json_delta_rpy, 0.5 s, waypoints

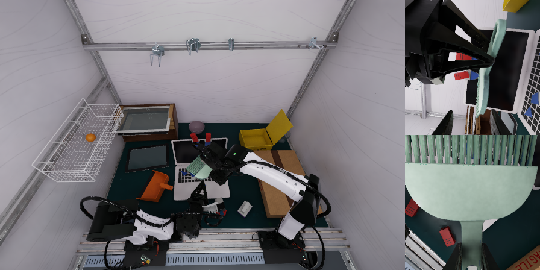R 225 -17 187, 21 16 -96, 76 -65 6, 21. L 179 53 195, 98 -22 3, 1 -8 -100, 41. Camera -134 52 890, 66 0 -75, -1 -100 0

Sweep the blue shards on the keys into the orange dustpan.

{"right": {"position": {"x": 0.8, "y": 1.8, "z": 1.5}, "rotation": {"roll": -0.4, "pitch": -0.3, "yaw": -0.1}, "grip": 0.00}, "left": {"position": {"x": -1.4, "y": 3.8, "z": -18.8}, "rotation": {"roll": 4.7, "pitch": 0.5, "yaw": 2.5}, "grip": 0.46}}
